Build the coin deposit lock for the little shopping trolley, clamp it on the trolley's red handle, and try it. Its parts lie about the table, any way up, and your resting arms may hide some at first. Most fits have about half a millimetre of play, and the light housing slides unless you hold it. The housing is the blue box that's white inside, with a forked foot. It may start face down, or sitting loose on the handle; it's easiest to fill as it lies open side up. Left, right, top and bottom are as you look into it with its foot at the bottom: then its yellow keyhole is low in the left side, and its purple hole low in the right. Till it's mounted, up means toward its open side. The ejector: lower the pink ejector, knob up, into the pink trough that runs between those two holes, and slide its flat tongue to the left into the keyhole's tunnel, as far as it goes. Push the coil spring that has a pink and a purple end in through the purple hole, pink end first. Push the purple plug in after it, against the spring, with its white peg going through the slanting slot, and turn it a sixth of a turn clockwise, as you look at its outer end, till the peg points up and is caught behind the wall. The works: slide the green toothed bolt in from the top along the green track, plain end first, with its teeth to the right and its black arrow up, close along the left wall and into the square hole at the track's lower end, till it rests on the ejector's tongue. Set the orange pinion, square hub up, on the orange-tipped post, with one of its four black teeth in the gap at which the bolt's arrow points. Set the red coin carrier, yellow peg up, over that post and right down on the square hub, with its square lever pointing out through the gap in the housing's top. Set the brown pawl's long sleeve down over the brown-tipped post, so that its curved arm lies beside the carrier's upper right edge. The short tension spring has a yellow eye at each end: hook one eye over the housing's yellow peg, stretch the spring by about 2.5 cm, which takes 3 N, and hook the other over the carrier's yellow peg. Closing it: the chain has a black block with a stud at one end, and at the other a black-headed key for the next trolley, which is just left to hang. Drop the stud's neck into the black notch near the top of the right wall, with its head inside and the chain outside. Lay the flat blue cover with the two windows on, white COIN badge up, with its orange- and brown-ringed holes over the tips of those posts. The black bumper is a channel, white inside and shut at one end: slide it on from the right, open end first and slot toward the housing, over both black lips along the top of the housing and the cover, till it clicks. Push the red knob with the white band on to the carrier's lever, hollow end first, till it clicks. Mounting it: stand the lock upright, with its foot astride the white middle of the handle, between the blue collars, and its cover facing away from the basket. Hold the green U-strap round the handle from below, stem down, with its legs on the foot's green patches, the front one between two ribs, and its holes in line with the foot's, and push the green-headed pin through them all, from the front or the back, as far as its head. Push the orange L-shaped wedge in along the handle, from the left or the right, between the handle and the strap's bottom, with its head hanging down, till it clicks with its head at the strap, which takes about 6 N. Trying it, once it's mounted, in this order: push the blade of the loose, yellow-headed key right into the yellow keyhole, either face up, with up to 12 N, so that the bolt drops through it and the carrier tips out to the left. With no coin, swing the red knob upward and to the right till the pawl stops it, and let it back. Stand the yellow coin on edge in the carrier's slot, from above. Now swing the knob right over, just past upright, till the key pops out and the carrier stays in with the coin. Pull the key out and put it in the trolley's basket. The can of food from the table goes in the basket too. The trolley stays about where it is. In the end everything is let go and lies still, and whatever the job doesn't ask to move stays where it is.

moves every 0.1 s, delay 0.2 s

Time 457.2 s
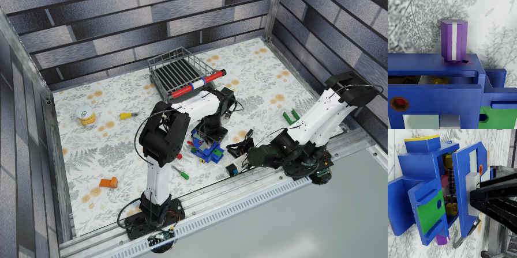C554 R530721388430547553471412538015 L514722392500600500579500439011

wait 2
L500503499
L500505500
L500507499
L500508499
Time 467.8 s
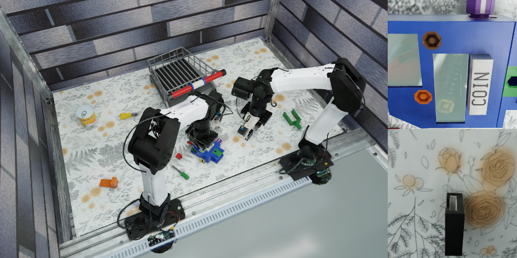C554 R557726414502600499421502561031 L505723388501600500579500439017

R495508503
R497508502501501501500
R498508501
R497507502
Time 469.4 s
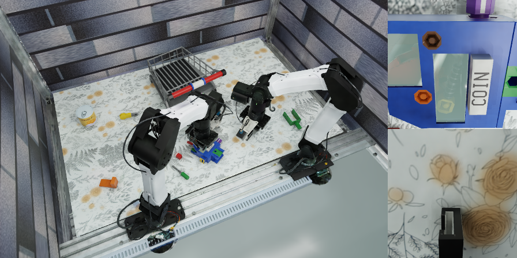C554 R556731414500600500421500562031 L505723388501600500579500439017

R501500501500500499476
R501500501500500499476
R501500500500500499488
R500499500500499500495
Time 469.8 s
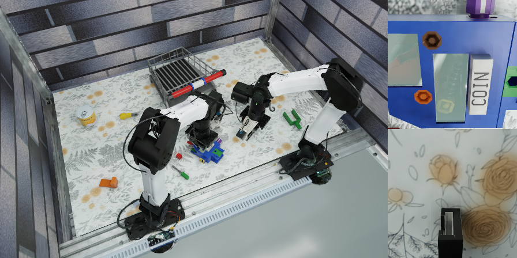C554 R556731414500600500422500562013 L505723388501600500579500439017

R500499500500499500495
R500499501500500500495
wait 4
R502485502499500501490
R503470503498500502490
R503462505497500503490
R508459510493500508490 L500494502503501505500
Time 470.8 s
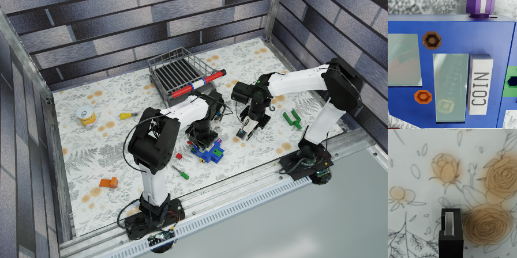C554 R557729415501600499422502563013 L505723388501600500579500439017

R515462514488500511490 L501489505506503510500
R516469513487499512490 L501485507508503511500
R509469513487498514490 L503485511511504513500
R501467514486497516490 L500490512512503514500
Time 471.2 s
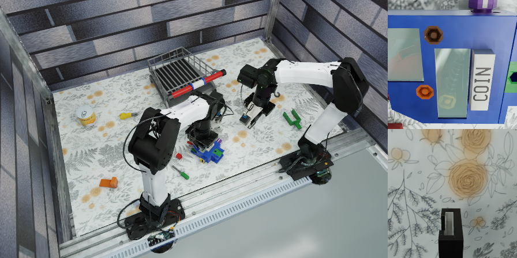C554 R561718423494600494427500568013 L505721388496600503578505437017

R497466516486498516490 L499492511512503515500
R488469518488500514490 L500494512512503514500
R481472515489502512490 L501495514513502514500
R475471516490504512490 L501497515513502514500
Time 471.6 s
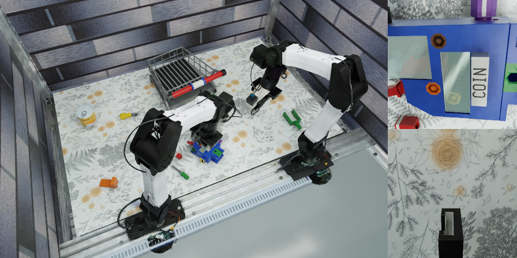C554 R562709432481597485429497570013 L506718389485598513573520435017

R481478510492504509490 L501499514510502512500
R476485507494506506490 L502499514511502511500
R469490505496507503490 L504499515513502511500
R459490509497509502490 L506499516515503512500
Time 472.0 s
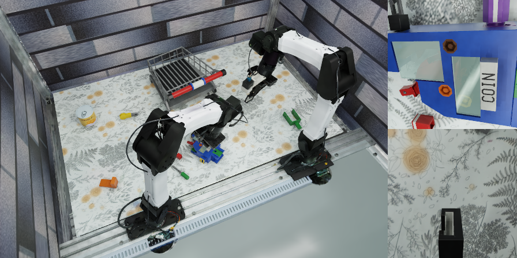C554 R556702439473595481431495573013 L506718391476595521569532435017

R465492506498508502490 L506500514512502510500
R465499503500507500490 L505502515513502509500
R464505500502506497490 L505503515514502509500
R455509501505505496490 L506504515516503510500
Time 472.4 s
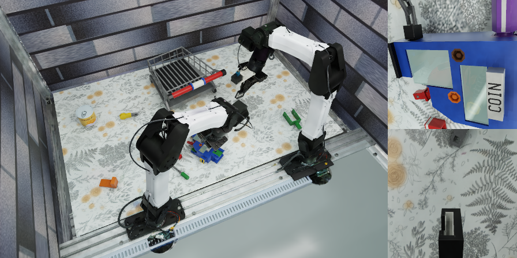C554 R546701441473595482436497576013 L507717392469590531563544436017

R465508504505505497490 L505505512513503510500
R468511503507504496490 L504509512513503510500
R468514501508502495490 L505511513514503510500
R463519499509500494490 L506514513516503510500
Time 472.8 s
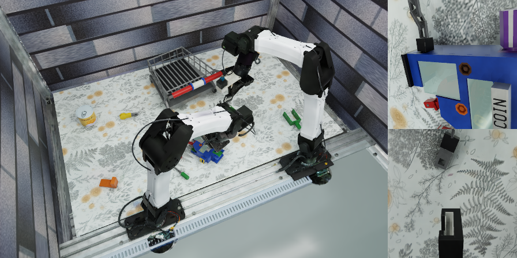C554 R534705439479596484436498577013 L508718395465584541558554439017

R468516498507499496490 L506512512514502508500
R472518497507498496490 L505507511511501505500
R473519495508497496490 L504502510508500503500
R468523492509494496490 L503501508506500503500
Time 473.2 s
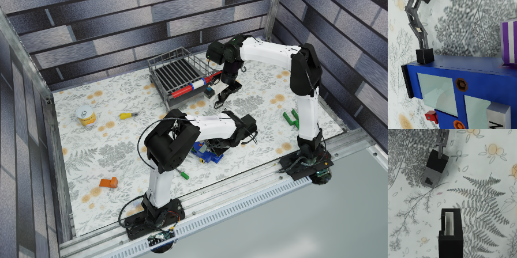C554 R525711436487598489432500574013 L509721396461577550552563442017

R473519492507495497490 L502502506505500503500
R475519491507494497490 L502502505504500503500
R477518492507494498490 L502502504503500502500
R477518492507494498490 L502501502
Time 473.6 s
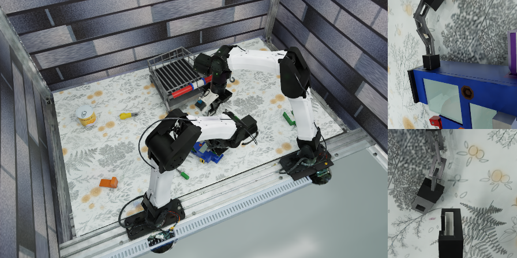C554 R518719432495600493427501568013 L509721397460575552551566445017

R479518490506494498490 L502499502
R483512493505495499490
R485506495504497500490
R485502496503499501490
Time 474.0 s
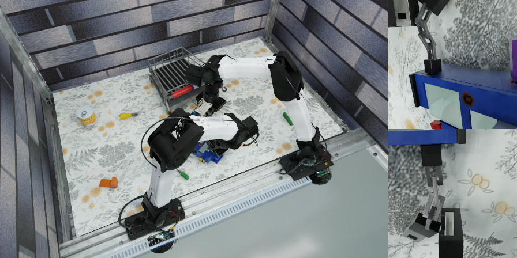C554 R513725428500600498422501562013 L510722398459574554550567446017

R486501494
R488501493
R490502492
R490501493501500501490
